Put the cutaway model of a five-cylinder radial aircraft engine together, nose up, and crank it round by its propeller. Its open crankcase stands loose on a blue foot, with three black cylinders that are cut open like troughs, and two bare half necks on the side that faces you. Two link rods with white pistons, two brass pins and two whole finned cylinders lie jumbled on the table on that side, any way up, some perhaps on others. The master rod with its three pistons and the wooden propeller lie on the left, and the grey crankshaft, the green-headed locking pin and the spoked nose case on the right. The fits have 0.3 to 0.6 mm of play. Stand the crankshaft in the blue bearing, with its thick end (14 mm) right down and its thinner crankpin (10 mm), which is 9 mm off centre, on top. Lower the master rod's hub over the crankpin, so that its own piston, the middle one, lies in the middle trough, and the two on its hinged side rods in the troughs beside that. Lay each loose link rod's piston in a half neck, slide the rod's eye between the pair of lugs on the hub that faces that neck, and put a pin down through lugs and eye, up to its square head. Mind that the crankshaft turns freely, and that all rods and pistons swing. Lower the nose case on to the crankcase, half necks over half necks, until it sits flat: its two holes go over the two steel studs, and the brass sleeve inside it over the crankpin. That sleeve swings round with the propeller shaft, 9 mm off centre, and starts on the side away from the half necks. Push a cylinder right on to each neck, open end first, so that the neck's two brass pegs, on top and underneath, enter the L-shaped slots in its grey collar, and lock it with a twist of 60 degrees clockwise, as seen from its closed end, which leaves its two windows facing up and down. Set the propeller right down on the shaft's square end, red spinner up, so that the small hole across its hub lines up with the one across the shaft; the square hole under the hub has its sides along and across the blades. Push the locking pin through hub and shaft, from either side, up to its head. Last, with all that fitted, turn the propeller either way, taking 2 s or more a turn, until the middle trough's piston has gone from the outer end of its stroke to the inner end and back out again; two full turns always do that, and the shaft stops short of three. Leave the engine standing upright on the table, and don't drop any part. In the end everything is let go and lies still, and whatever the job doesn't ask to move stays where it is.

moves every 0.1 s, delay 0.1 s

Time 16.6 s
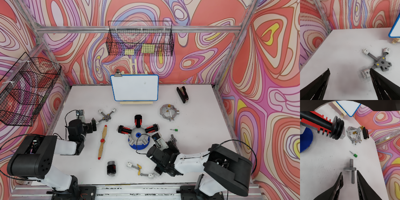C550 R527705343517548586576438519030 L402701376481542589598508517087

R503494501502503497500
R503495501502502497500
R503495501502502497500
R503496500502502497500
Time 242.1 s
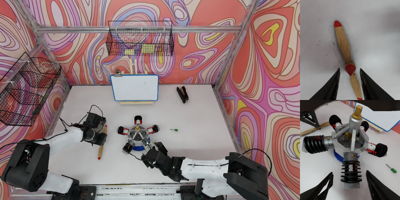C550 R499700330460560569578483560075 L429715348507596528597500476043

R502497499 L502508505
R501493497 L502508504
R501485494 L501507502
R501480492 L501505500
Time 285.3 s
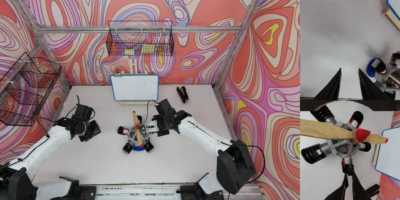C550 R504684352457585531478456587009 L428690347509593536584473546037

R493486505506502504492
R495486506505503504492
R494486506505503504492
R493487505505503503492
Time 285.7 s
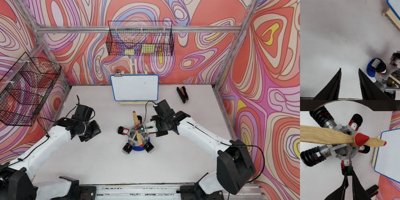C550 R502683351456584532478455587009 L428690347509593536584473546037

R495487506505503503492
R496487507505503503492
R498487508505503503492
R498487508505503503492
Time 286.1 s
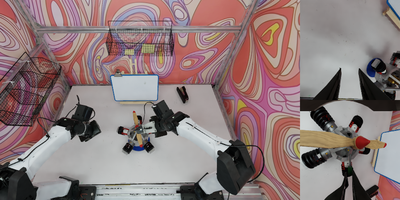C550 R501683351457584532478455587009 L428690347509593536584473546037

R498487508505502504492
R497487508505502504492
R498488507504502503492
R499489505503502503492
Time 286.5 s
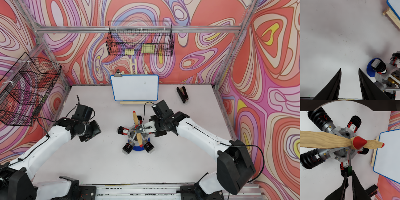C550 R501683352456583534479453586009 L428690347509593536584473546037

R500491503503501502492
R500493503
R500496502
hold
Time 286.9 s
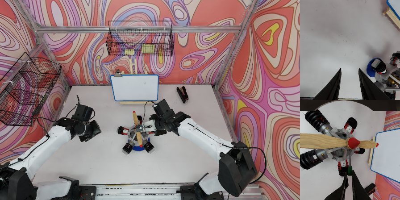C550 R501680353454581537481451585009 L428690347509593536584473546037

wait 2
R499500500
hold
R498499500
R498499500499501500492
R497500500
R497501499
R497503498
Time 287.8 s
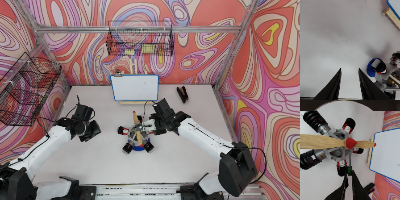C550 R500679353454580538482450585009 L428690347509593536584473546037

R497503497
R497503498
R496503498
R496503498
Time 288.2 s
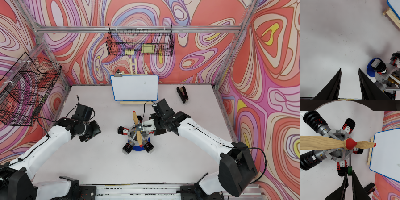C550 R500679353454580538482450585009 L428690347509593536584473546037

R497504498
R498505498
R498505498
R497505498
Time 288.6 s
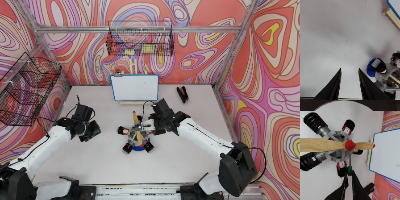C550 R499679353454580538482450585009 L428690347509593536584473546037

R497505498
R498503499
R499502499
R499501499
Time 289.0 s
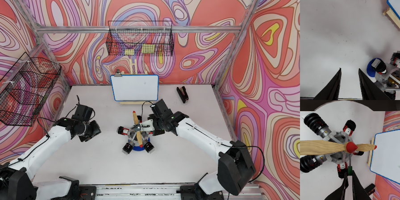C550 R498680353454581537482451585009 L428690347509593536584473546037

R499502499
R498502499
R498502499
R498501499
R498500498
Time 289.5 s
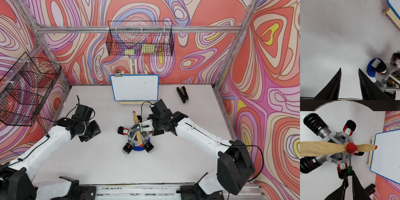C550 R498680353455581537482451585009 L428690347509593536584473546037

R498500498
R497500498
R497500498
R496500498
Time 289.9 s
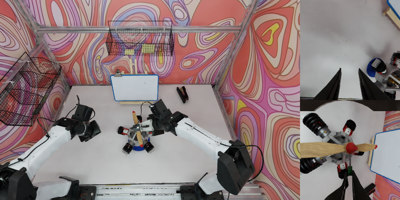C550 R498680353456581538482451585009 L428690347509593536584473546037

R496500498
R497500498
R497500498
R497500498
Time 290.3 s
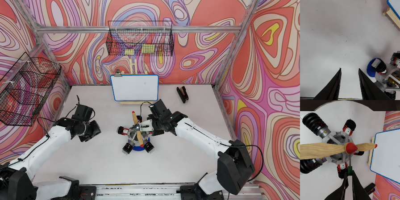C550 R498680353456581538483451585009 L428691347509593536584473546037

R497500498
R497500498
R497500498
R497500498
R497500498
R497500499
R497500499
R497500499
R498500498
R498500498
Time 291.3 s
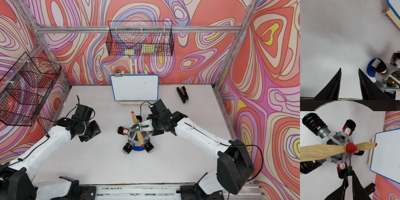C550 R498680353456581538483451585009 L428691347509593536584473546037

R500500499
R502500500
R503500500
R505500500
R506500500
R508500501
R509500502500498501492
R510501502500497501492
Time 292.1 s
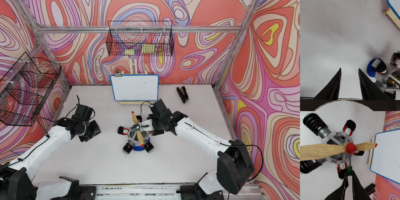C550 R498680353454581536481451585009 L428691347509593536584473546037

R511501504501497500492
R511501505502497499492
R512501506502497499492
R512502507502497499492
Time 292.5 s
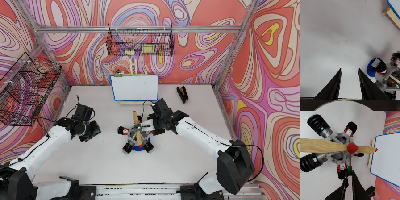C550 R498680353452581534477451584009 L428691347509593536584473546037

R512502507502497499492
R512502507502497499492
R511502506
R510503506
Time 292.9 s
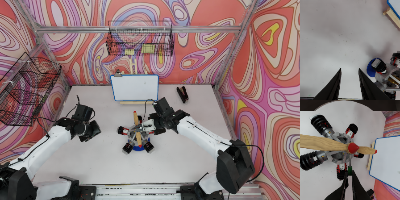C550 R498679353449580531474451583009 L428691347509593536584473546037

R509503506502502497492
R509503506501503498492
R509503506501503498492
R508502506501503498492
R508502506501503498492
R507502506501503498492
R506502506501503498492
R506502505501503498492
R506502505502503498492
R506502506502503498492
R506502505502503498492
R506502505502503498492
R506502505502503498492
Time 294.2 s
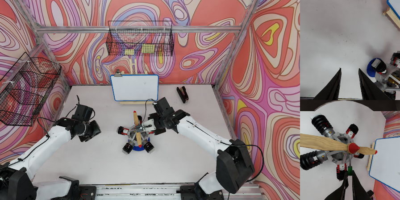C550 R498680353449580531474451583009 L428691347509593536584473546037

R506502505501503498492
R506502505501503498492
R505502504501502498492
R505502503
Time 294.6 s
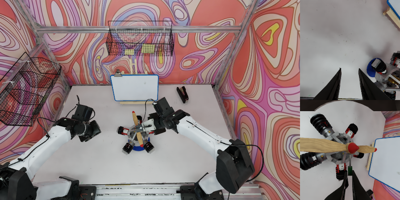C550 R498679354449580533474449582009 L428691347509593536584473546037

R505502502
R505503501
R504503500
R503502499
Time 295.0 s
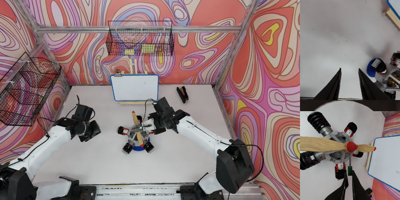C550 R498680354450580534474449582009 L428691347509593536584473546037

R502502499
R502502499
R502502498
R502502499
hold
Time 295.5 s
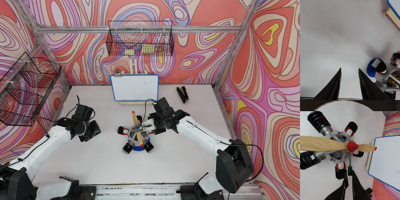C550 R499680354451580533474450583009 L428691347509593536584473546037

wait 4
R499500499
R498500498500501500492
R498501498
R498501498
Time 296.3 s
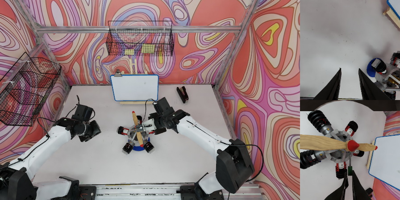C550 R499680354451581533474450583009 L428691347509593536584473546037

R498499499
R496498499500502501492
R496497499
R495497499500503501492
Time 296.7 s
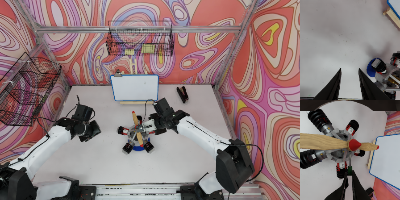C550 R499681354452581533475451583009 L428691347509593536584473546037

R496497499
R496497499
R496497499501503500492
R495497499
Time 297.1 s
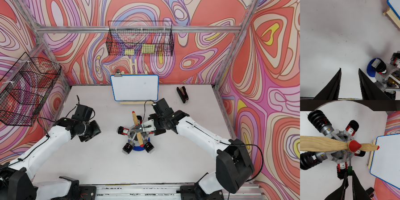C550 R499681353453581534476451584009 L428691347509593536584473546037

R496497499
R497496501
R497496501501503501492
R496496500
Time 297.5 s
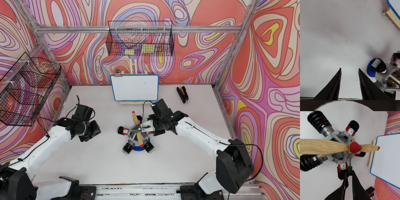C550 R498681353454582534476451584009 L428691347509593536584473546037

R496496500
R496496500
R496496500
R496496500
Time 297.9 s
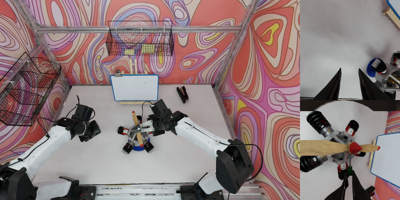C550 R498681353454582535477452584009 L428691347509593536584473546037

R496496501
R496496500
R496496501
R497496501
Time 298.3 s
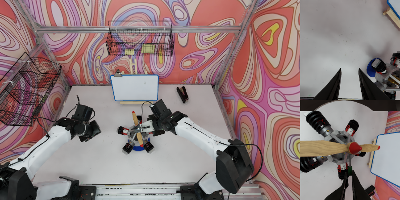C550 R498681353455582535478452585009 L428691347509593536584473546037

R497496501
R497496501
R497496501
R497496501
R497496500
R497496501
R497496501
R500497501501500501492
R502497502
R504497503
R506497503
R507498504
R509499503
R509500502
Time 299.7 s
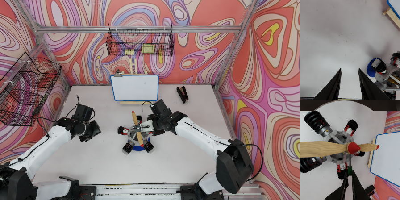C550 R498680354453580537479450584009 L428691347509593536584474546037

R511502500
R512505499
R513507499
R514507499498500498492
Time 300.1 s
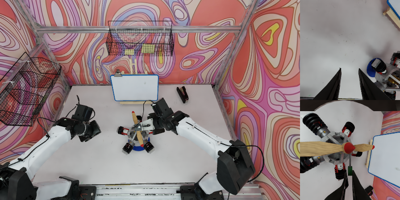C550 R498679354451579537480448583009 L428691347509593536584474546037

R514507499498499498492
R513507498498499498492
R512506498498499497492
R510507496498499497492
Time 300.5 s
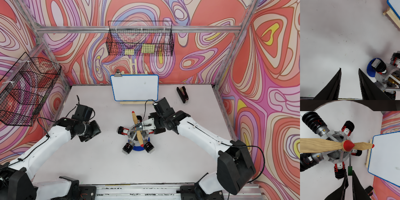C550 R499679355450579537479448583009 L428691347509593536584474546037

R509507496498500497492
R509507496498500497492
R509507496498500497492
R509507496498501497492
R509507496498501497492
R509507496497501497492
R508507496497501497492
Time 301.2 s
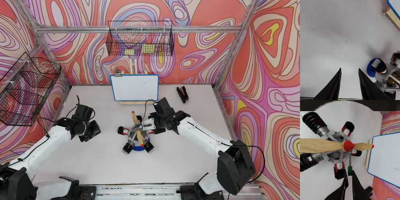C550 R498679355450578537479448583009 L428691347509593536584474546037

R508507496497501497492
R507507496497501497492
R507506496497501497492
R506506496497501497492
R506506496497501497492
R506506496497501497492
R506506497498501497492
R506506497498502496492
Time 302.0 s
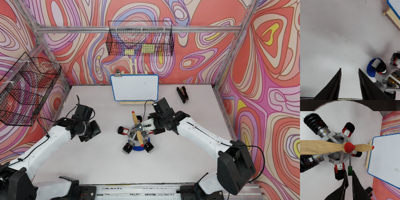C550 R498679354450578536478448582009 L428691347509593536584474546037

R506506497498502496492
R506506498497502497492
R507506498497502497492
R507506497497501497492
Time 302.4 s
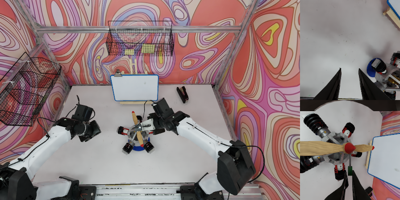C550 R497679354450578537479448583009 L428691347509593536584474546037

R507506498497501497492
R506505498497501497492
R506505497497501497492
R506505498498501497492
R505503500
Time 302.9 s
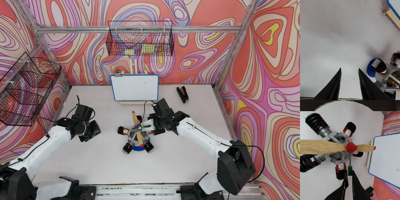C550 R498680353451580535478450584009 L428691347509593536584474546037

R503502501
R502501502
R501500502
R501500502
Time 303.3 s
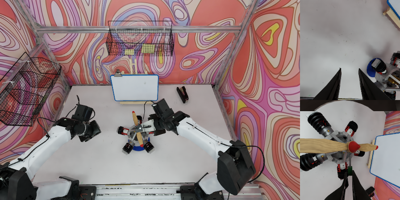C550 R499680353452581535478451584009 L428691347509593536584474546037

hold
hold
hold
R499499501
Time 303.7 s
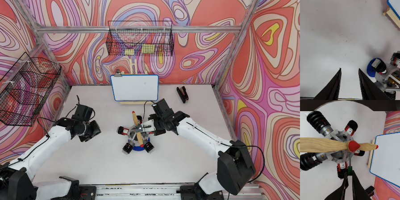C550 R499680353453581535478450584009 L428691347509593536584474546037

R498499501
R498499501
R498499502
hold
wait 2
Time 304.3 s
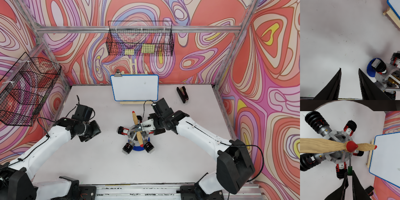C550 R498680354453581535478450584009 L428691347509593536584474546037

hold
R499501499
R499501498
R499501498
R498502498
R498501497500499500492
R497501497
R497502497
R496501497
R496501498
R496501498499499500492
R496501499
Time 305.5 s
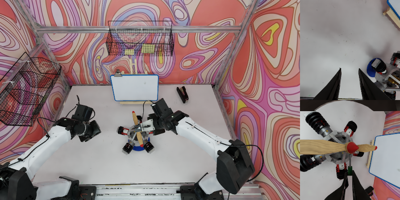C550 R498680354453581535477450584009 L428691347509593536584474546037

R496500499
R497500498
R497500498
R497500498
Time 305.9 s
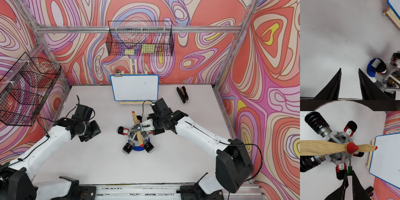C550 R498680354453581535477450584009 L428691347509593536584474546037

R497500498
R497500498
R497500498
R497500498
R497500498
R497500498
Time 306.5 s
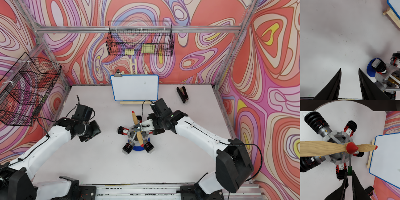C550 R498680354453581535477450584009 L428691347509593536584474547037

R497500498
R498500498
R498500498
R498500498
R498500498
R498500498
R498500498
R499500498
R499500498
R499500498
R500500498
R500500498
R500500498
R501501498
R501501498
R501501498
R500501498
R500501498
R501501498
R501501498
R501501498
R500500498
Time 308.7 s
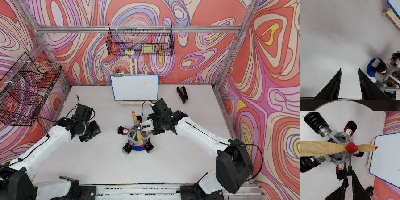C550 R498680354453581535477450584009 L428691347509593536584474547037

hold
hold
hold
R502500500
R503500501
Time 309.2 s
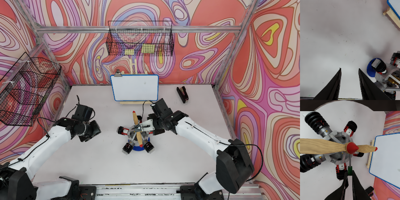C550 R498680354453581535477450584009 L428691347509593536584474547037

R505500503500501500492
R507500505
R509500507500504500492
R510500509501505499492
